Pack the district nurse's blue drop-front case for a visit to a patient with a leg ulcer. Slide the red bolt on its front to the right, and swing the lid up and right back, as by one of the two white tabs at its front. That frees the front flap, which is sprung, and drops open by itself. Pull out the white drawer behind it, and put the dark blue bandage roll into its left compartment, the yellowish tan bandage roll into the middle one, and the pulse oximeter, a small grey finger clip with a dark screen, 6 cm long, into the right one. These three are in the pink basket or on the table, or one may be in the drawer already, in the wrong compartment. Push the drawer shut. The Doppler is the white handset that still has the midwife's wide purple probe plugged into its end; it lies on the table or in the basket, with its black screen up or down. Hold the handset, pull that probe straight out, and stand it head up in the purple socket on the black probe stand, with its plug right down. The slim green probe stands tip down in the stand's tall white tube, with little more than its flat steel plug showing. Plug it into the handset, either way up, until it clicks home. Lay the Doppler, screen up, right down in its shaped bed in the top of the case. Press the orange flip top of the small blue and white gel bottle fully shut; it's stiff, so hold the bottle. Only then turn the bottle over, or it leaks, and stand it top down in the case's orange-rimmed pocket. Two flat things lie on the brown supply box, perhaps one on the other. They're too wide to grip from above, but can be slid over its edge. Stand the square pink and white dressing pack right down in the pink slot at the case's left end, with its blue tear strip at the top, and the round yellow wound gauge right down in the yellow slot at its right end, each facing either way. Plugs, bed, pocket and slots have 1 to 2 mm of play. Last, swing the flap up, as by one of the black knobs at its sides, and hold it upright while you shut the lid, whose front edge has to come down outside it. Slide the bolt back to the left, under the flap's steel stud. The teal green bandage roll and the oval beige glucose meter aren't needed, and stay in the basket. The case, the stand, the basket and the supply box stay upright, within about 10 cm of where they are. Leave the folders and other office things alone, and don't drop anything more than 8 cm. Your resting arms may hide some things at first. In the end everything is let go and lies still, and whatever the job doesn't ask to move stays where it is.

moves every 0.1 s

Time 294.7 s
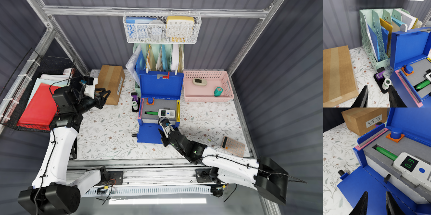C562 R504678311443548567578505563026 L436640348547536581588491453032

R524499481506478501500 L509496508499498500500
R523500479507475502500 L519491515497495501500
R521502481506480501500 L517491516498495501500
R518502481506480501500 L519486520497492501500
R513501480506479501500 L519487522495489502500
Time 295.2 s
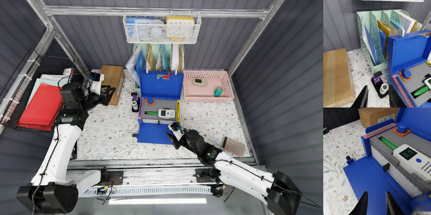C562 R513680307429544555563506578026 L443637352544538581589492455032

R519506482506480500500 L523485524495488502500
R520508481506479500500 L527487525494487502500
R519510479505478499500 L524492525493484502500
R518512479505478499500 L523495525492484503500
R519514479504477499500 L524499525492484503500
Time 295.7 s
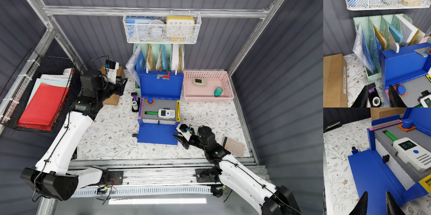C562 R522683306420542542549505587026 L459630361535542583593493464032

R519516480504476500500 L524501525492483503500
R520518480504476500500 L523503525493483504500
R517518480505475500500 L525507525493484504500
R515516480505476501500 L524509523493484504500
R512509484507478502500 L521510521493485504500
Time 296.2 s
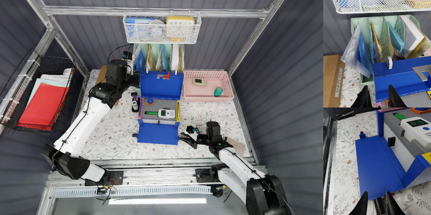C562 R532693304413544524531508595026 L473630370522548585597495477032

R508500487509481503500 L514510516494487503500
R506498489509484503500 L510510512495489503500
R505498489507486502500 L507509510495490503500
R505499490505489502500 L508507510496492503500
R504498490504490502500 L508508509496493503500
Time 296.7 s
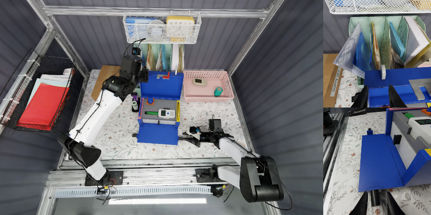C562 R535695304410541514517503599026 L479630375514551585599496486032

R503498490503492502500 L506510506496494503500
R503497490503493502500 L505510506496495503500
R503496491502494502500 L505510505496495502500
R503496491501494502500 L506509506497495502500
R502496491501495502500 L506509505497496502500
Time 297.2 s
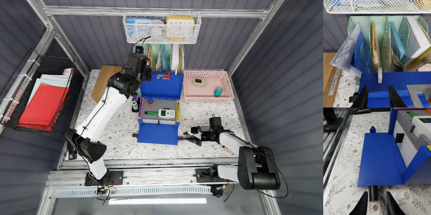C562 R537696305409541510511501599026 L482630377510552585599497490032

R501495490501496502500 L504509504497497503500
R500494490500497502500 L501509503497497503500
R499493491500497502500 L500509502497497502500
R499493492 L500508502498498502500
R499493492 L501508502498498502500
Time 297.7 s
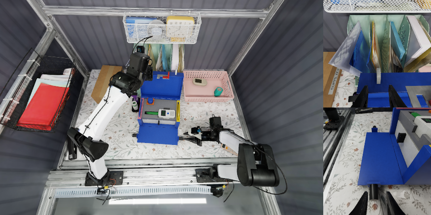C562 R537697304409541508509499600026 L483631377509553584600497491032

R499493491 L501508502498498502500
R499493492 L501507502
R500494494 L500505501
R500496496 L499502500
R500499498
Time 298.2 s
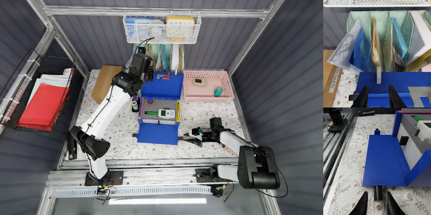C562 R537695302408539507507500600026 L483633378507555583600499493032

hold
hold
hold
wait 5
R499510505500500499514 L502503508
R499518508500499498514 L503507514
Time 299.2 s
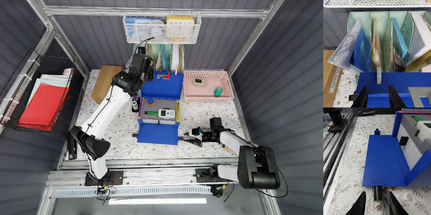C562 R537696303408539507507500600035 L483633378507555583600499493032

R500520508499500498508 L503508515501499500500
R497520505 L503514515
R495517504 L502514514
R493519502 L501511514
R495518498497500498500 L500508512
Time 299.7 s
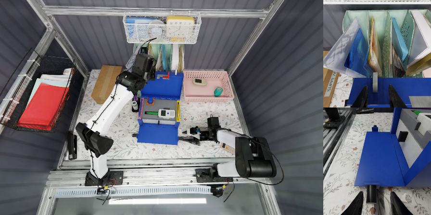C562 R535700306408539507507498600039 L485636382506555583600499493032

R496517497497500497500 L499509511
R497515496497500497500 L498510510
R496517494497500497500 L498510511
R496518492496501497500 L498513511
R496519492496501497500 L499517511
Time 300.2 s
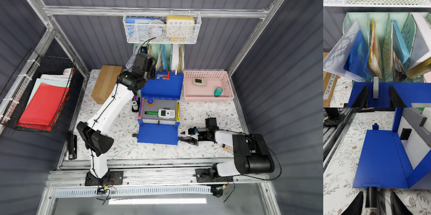C562 R533703305408539506506498600039 L485637384506553584600498494032

R497516494497501497500 L499517509
R499513496497501498500 L499515507
R500511496497501498500 L499513506
R501510495497501498500 L499511506
R501510494496501497500 L499512506
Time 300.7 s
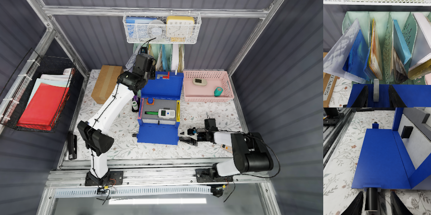C562 R533704305408539507507498600039 L485638385506553585600498494032

R501510494496501497500 L499512505
R501509495497500498500 L500511504
R500506497 L501508502
R500503498 L502502501
hold
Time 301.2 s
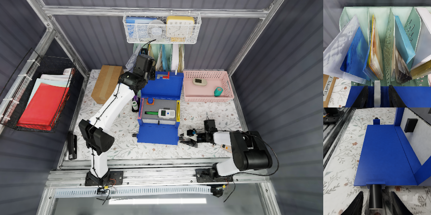C562 R533707304409541506507502600039 L485641386506555584600499494032

L500498500
hold
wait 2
R500499500500500500495 L500499500500500500495
R500499500500500500495 L500499500500500500495
R500499500501500500494 L500498500500500500494
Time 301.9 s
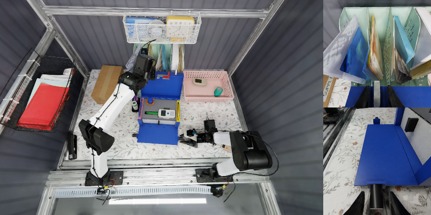C562 R533707304409541506507502600035 L485641386506554584600499493028

R500499501501500500494 L500499500500500500494
R500499501501500500494 L500498500500500500494
R500499501501500500494 L500499500500500500494
R500499501500500500494 L500499500500500500494
R500499500500500500494 L500499499500500500494
